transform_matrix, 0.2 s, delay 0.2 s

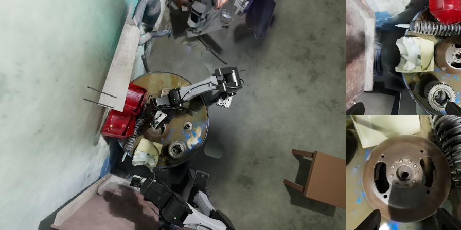R 331 -21 80, 16 58 -80, 95 -32 -3, 66. L 276 247 303, 45 0 -89, -2 -100 0, 92. Camera 253 -5 1177, 2 -5 -100, -96 -30 0
right matrix: 0.273 0.948 0.163 0.331 0.753 -0.316 0.577 -0.021 0.599 -0.034 -0.800 0.080; gripper: 0.066
left matrix: 0.891 -0.019 0.454 0.276 -0.019 -1.000 -0.005 0.247 0.454 -0.004 -0.891 0.303; gripper: 0.092

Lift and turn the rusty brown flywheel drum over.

right matrix: 0.167 0.975 0.145 0.337 0.721 -0.221 0.657 0.004 0.673 -0.005 -0.740 0.082; gripper: 0.065
